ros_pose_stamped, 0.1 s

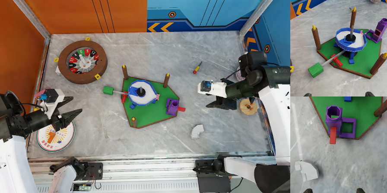R 251 -235 219, 8 45 -89, 99 -15 2, 44. L 225 259 271, 54 -71 -45, -79 -61 2, 54. Camera 33 21 837, 36 -1 -93, -3 -100 0
right_pose: {position: {x: 0.2509, y: -0.2346, z: 0.2193}, orientation: {x: -0.735, y: -0.635, z: -0.186, w: 0.149}}
right_gripper: {position: 0.0441}
left_pose: {position: {x: 0.2252, y: 0.2594, z: 0.2711}, orientation: {x: 0.766, y: -0.369, z: 0.469, w: 0.239}}
left_gripper: {position: 0.0539}

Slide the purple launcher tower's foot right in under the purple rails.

right_pose: {position: {x: 0.2253, y: -0.2500, z: 0.1891}, orientation: {x: -0.725, y: -0.615, z: -0.272, w: 0.148}}
right_gripper: {position: 0.0437}
left_pose: {position: {x: 0.2251, y: 0.2593, z: 0.2708}, orientation: {x: 0.766, y: -0.369, z: 0.469, w: 0.239}}
